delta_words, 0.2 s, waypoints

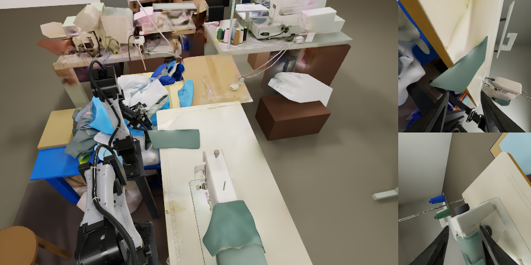R -38 579 -23, 70 58 -42, -49 81 31, 48. L -272 821 772, 80 56 -22, 55 -83 -11, 53. Camera 875, 0 75 66, 100 0 0

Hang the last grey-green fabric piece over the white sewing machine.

R right 0 open 2 L left 8 down 4 near 14 tipright 5 close 1
